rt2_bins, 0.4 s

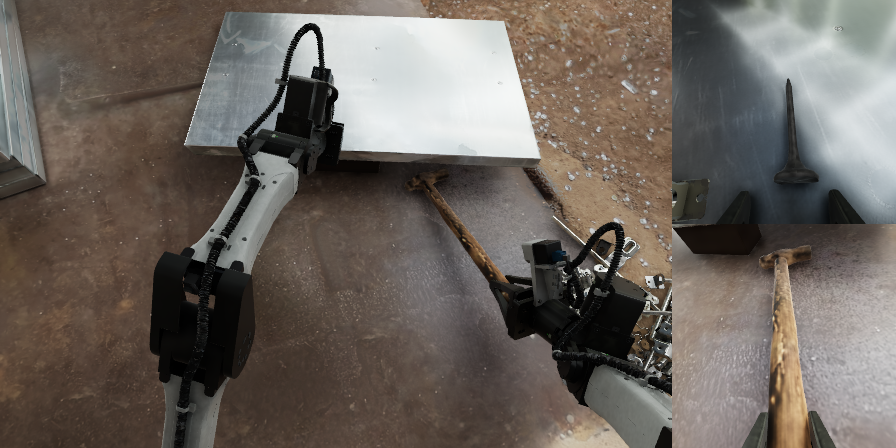R 329 -249 65, 74 37 -57, 30 -93 -21, 26. L 605 41 104, 67 -18 -72, -26 -96 0, 50. Camera 76 31 813, 44 -2 -90, -3 -100 0

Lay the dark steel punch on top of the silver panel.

0 111 140 130 110 124 159 255 100 154 139 127 127 137 100
